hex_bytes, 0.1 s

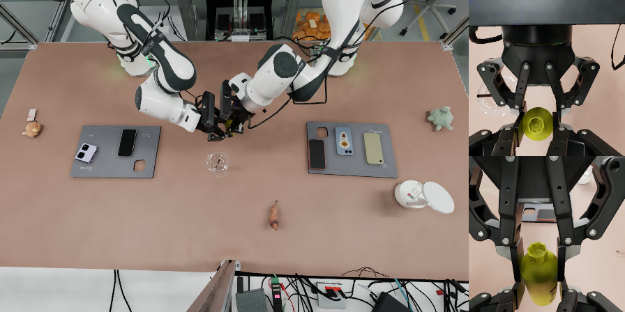R -40 822 406, 77 64 0, 0 0 -100, 47. L -37 780 405, -42 91 1, 1 -1 100, 36. Camera 1048, -2 94 34, 100 3 0

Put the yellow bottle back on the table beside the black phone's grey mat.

7FE7FE7FB800800800EEA800800800800800800FE6
